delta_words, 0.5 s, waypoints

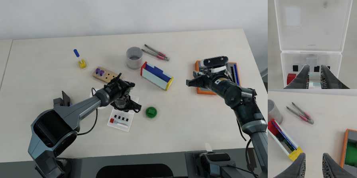R 251 619 328, -20 68 71, 98 7 21, 24. L -55 794 234, 0 100 -6, 96 -1 -29, 17. Camera 860, -1 92 39, 100 1 0

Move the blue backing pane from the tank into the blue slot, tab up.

R left 97 down 68 away 70 tipnear 5 ccw 37 tipright 6 open 1 L right 46 up 31 away 104 tipaway 26 ccw 13 tipright 21 close 17
